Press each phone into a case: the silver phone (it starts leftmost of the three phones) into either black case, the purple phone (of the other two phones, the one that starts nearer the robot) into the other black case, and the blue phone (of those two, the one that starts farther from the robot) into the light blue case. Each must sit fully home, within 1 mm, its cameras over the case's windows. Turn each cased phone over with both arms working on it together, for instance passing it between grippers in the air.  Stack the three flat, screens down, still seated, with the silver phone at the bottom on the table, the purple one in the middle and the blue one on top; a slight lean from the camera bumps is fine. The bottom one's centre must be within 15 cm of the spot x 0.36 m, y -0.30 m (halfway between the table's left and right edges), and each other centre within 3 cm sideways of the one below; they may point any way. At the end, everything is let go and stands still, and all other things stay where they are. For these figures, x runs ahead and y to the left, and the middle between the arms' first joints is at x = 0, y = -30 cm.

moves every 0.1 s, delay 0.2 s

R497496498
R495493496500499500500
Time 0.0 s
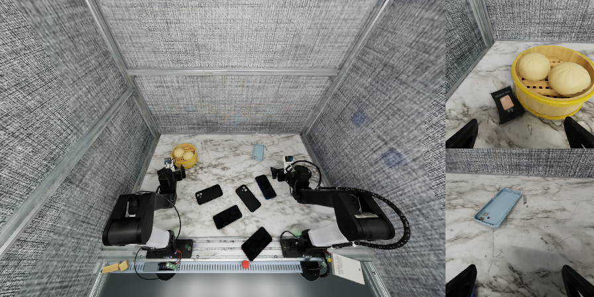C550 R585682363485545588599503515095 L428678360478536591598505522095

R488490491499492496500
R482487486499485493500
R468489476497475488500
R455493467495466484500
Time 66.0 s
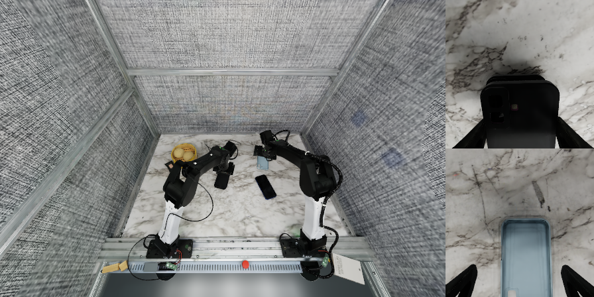C550 R568690390508588547598502479093 L503693361507597521597498475074

R502529486491498500500 L502498501
R502521488493498501500
R501518489493498501500
R501518488493498501500
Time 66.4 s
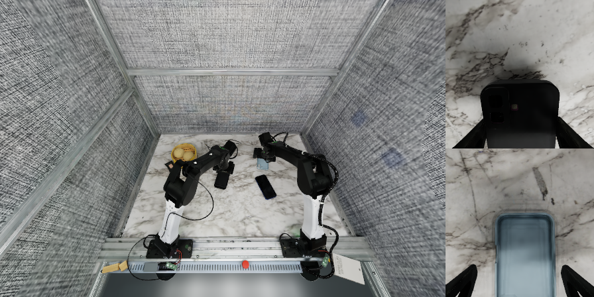C550 R568693389509589544598501479093 L504692362508597522597498474074

R502518489493498501500
R502517489494498501500
R502517489494499501500
R502515489494499500500
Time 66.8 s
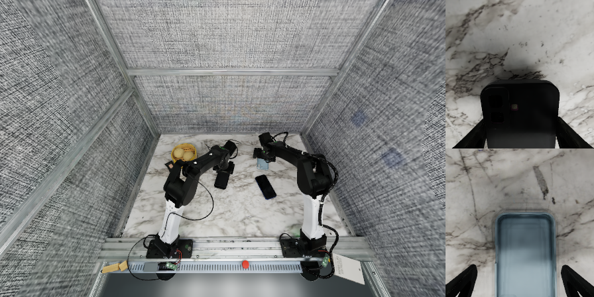C550 R568694389508590543598501479093 L504692362508597522597498474074

R500511492496499500500
R500505495
R500501498
hold
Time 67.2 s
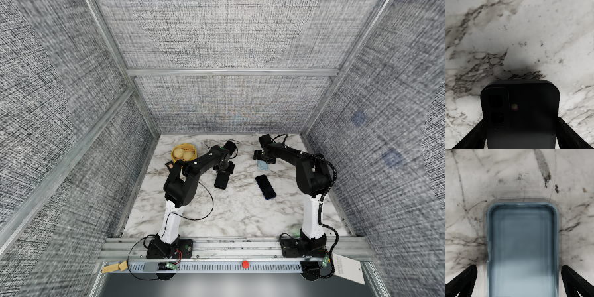C550 R568698386508592539598501479093 L504692362508597522597498474074

hold
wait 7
R500499501500500500468 L499503499499500501490
R500499501500500500468 L499506499
R500499501500500500483 L499508498498500501490
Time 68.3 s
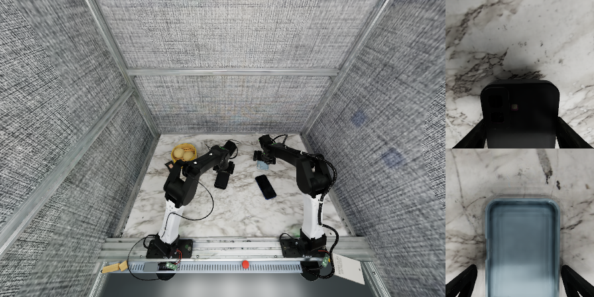C550 R568698386507592539598501480079 L504692362508597522597498474074

R500499501500500500489 L498511498497500502490
R500499501500500500489 L498513497497500502490
R500498501500500500489 L498512498497500502490
R500493501 L499507498
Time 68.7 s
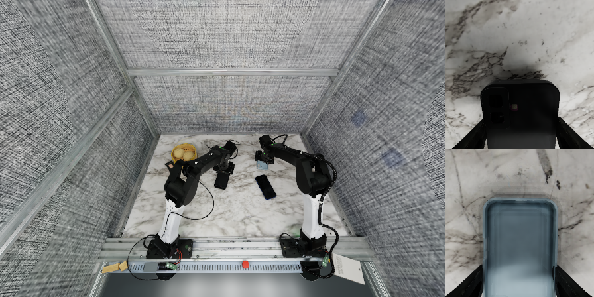C550 R568698386507592539598501480074 L504694361507598520597498474074

R500487501 L499507498
R500476500501507500490 L499506499498500501521
R500465499502513500490 L499505499498500501521
R500460493502527501490 L499504499499500501518
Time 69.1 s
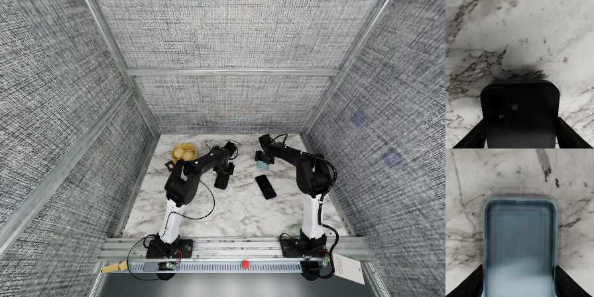C550 R568696386508593536598500478074 L504695361507598520597498474084

R501459488502538500490 L499503499
R501467480502545500490 L498498498
R501478474501549499490 L498492498
R505496470500551499490 L497478497499499499500
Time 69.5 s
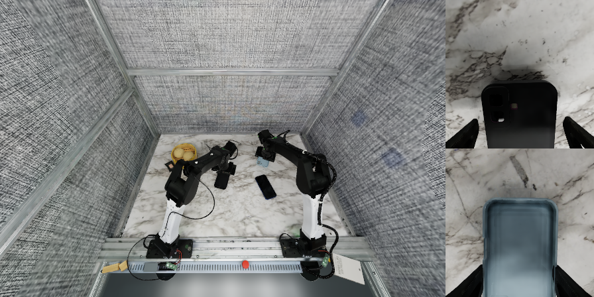C550 R568686384518593533586502448074 L504694361507598520597498474093

R507509469499553498490 L496464496500498498500
R508523472498551497490 L494457494503492486500
R507530475498549497490 L493451493506485473500
R506530480499542496490 L491450493509481463500
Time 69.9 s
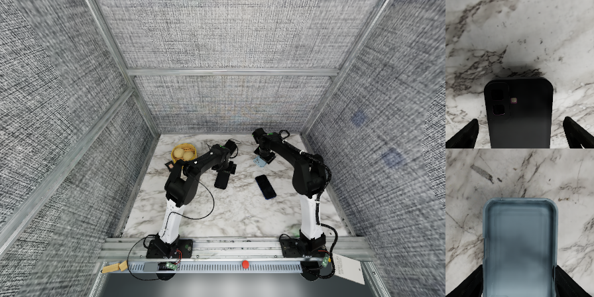C550 R568687378528593522557502418074 L504689361509598520597496475093

R505527484500536496490 L496452498510480458500
R504520489501524496490 L504454502511483454500
R504516492501515496490 L508453503512486452500
R503509493501508496490 L507449502513490450500
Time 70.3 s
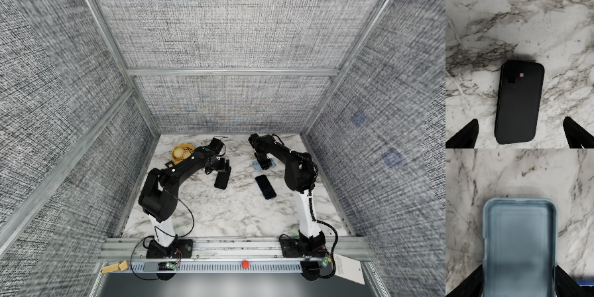C550 R568697374534594509524500403074 L497677356536588531593464494093

R503506494500505495490 L506443502515493448500
R503506494499503495521 L506438502517498448500
R503506493498501495521 L506435500518503448500
R503505493498501495515 L506435499520509451500
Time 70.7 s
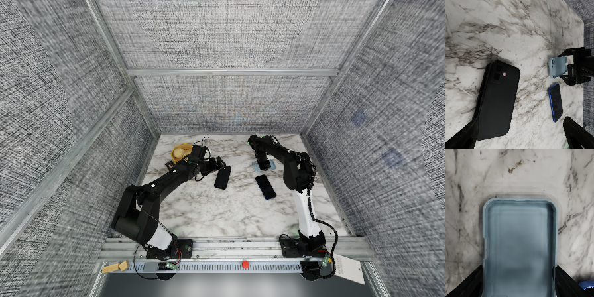C550 R568698374534594508518502402086 L494666354568558546564423501093

R503504493498500495500 L504435496521514455500
R503504494498500496500 L504439493522517463500
R503504494498500496500 L504446491522519469500
R503498494498500497500 L504459489520519477500
